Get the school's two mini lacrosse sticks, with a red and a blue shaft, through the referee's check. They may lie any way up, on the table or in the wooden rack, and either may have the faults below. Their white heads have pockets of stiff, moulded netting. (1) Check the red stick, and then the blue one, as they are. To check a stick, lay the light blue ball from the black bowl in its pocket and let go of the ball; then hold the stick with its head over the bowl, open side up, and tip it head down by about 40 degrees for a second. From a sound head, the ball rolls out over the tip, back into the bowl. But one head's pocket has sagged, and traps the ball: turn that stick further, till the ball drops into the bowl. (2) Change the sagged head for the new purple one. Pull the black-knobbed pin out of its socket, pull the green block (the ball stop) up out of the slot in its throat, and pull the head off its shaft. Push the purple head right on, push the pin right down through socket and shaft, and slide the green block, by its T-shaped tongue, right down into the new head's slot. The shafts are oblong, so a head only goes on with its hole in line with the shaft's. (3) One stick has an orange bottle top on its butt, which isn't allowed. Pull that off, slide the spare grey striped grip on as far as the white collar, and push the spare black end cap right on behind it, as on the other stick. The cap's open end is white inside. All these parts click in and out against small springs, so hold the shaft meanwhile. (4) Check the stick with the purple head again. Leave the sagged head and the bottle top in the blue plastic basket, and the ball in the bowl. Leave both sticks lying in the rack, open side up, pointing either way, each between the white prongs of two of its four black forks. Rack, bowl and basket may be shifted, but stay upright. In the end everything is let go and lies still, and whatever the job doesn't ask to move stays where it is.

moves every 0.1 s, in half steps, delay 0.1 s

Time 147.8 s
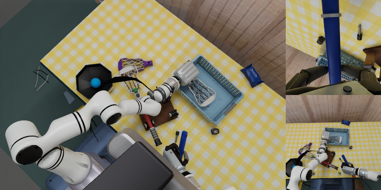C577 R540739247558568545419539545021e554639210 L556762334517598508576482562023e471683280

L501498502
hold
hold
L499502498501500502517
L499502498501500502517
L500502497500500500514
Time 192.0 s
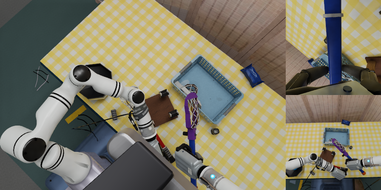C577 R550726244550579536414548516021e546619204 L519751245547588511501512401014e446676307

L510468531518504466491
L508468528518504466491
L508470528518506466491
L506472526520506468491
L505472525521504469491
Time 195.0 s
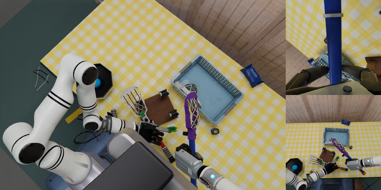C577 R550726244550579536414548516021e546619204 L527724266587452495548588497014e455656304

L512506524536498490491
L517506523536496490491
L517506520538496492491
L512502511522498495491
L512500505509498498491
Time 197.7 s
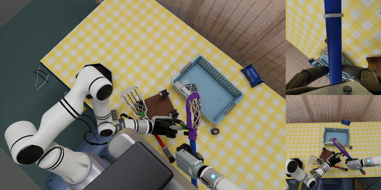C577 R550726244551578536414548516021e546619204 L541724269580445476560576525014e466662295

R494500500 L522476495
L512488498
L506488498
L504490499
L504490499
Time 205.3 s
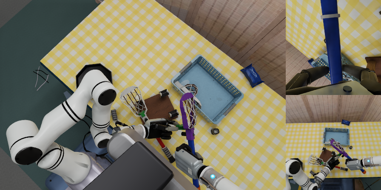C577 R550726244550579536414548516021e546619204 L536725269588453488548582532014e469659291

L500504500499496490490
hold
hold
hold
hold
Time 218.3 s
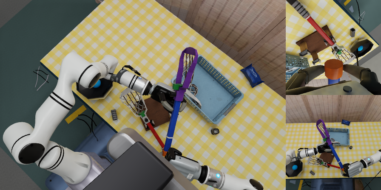C577 R522714245466577555407464494030e565660193 L529693282519440422595531500021e456657304

hold
hold
R498500501501504502490
R497500500503508503490
R497506490501506502490
R496510480
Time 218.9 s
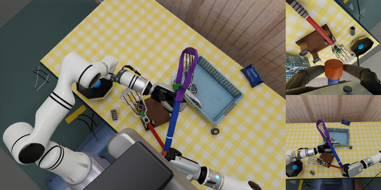C577 R522714245467576557407463496030e566660192 L529694282519440422595531500021e456657304

R495516475
R496514477
R497510484
R497510484
R498510486e503510482
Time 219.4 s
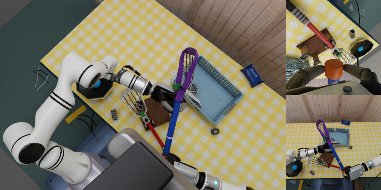C577 R521717240467576557407463496030e566661189 L529694282519440422595531500021e456657304

R497508487e503510482
R497506490
R498506491
R500504494
R500502497
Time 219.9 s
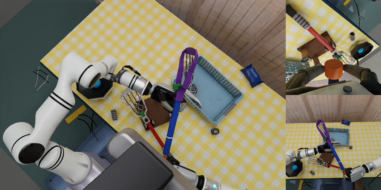C577 R520719238467576556407463496030e567662186 L529694282519440422595531500021e456657304

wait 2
R521504485500506500490
R541506471497514500490
R561500482495522497490
R572490502495528494490
R572486510495526494490
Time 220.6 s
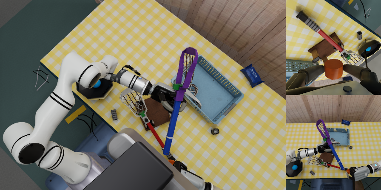C577 R529719234474578558407464507030e568661181 L529694282519440422595531500020e456657304

R568490513495528497490
R569490520496530495490
R561492519496526495490
R559492526496528498490
R561496535497532500490
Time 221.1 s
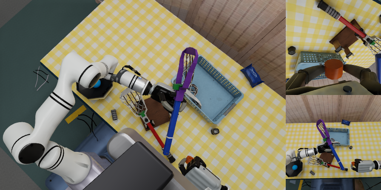C577 R545717238491581558410468530030e568657175 L529694282519440422595531500020e456657304

R549496530497526500490
R543500535498526501490
R547502546497532503490
R537502537498524501490
R536504540498524501490e499498490
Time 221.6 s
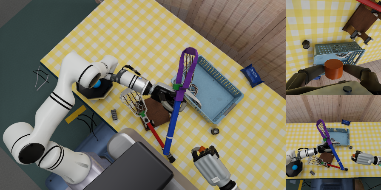C577 R557717247504582557421468552030e568655172 L529694282519440422595531500020e456657304

R541508552498532504490e499498490
R534504540498526504490
R528508539497524505490
R536514551497530505490
R528510545497524505490
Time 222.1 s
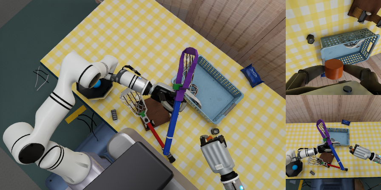C577 R566719258514584553436467570030e568654172 L529694282519440422595531500020e456657304

R523514543495524507490
R530518554494530505490
R520516546497524505490
R519520544495522507490
R528528552492528506490
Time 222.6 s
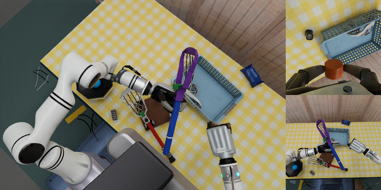C577 R573723269522586545455468583030e568656174 L529694282519440422595531500020e456657304

R519520544494524505490
R516522544492524506490
R524530550491528508490
R515524542494522508490
R514528541491522508490
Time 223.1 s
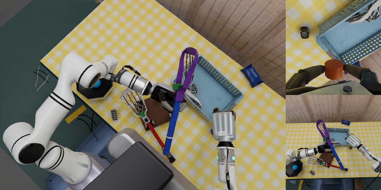C577 R580729281529590534477472593030e568660180 L529694282519440422595531500020e456657304

R525536547490528506490
R514528541492522506490
R512530539491522508490
R523536549488528508490
R512528542492522506490
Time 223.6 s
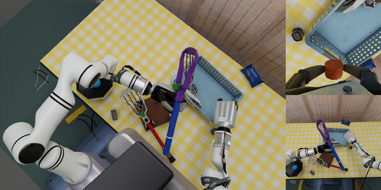C577 R587737290532593519499481598030e566665190 L529694282519440422595531500020e456657304

R507528536494518505490
R514530532493520504490
R513530531494518505490
R506524526494514505490
R504524515494508502490
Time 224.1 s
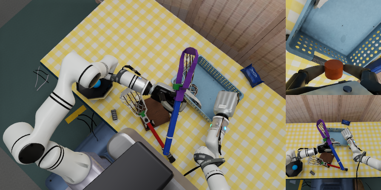C577 R591744299531595507517487598030e560669204 L529694282519440422595531500020e456657304

R498520510498504501490
R500520503
R500518503498504501490
R501516504
R498516504
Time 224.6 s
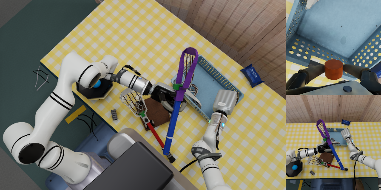C577 R592749301530595504521489597030e557672208 L529694282519440422595531500020e456657304

R500516503498502501490
R498512501
R498504501
hold
hold
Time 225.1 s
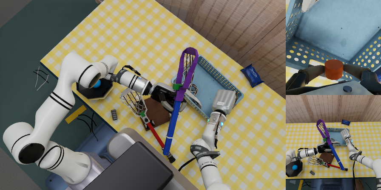C577 R592751301530595503522490597030e555675209 L529694282519440422595531500020e456657304

hold
R500528500
R500550500
R495554497
R496544498
R499536498
R497534497
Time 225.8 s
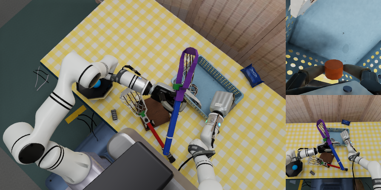C577 R592760301530595504522489597030e551683210 L529694282519440422595531500020e456657304

R499528498
R499520498
R499516498
R497516500
R499518498
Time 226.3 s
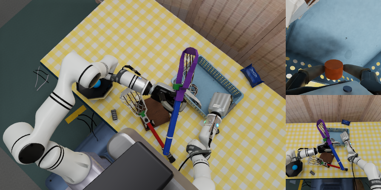C577 R592766301530595504522489597030e548688211 L529694282519440422595531500020e456657304

R496518498
R497516500
R497510500
R497504500
hold
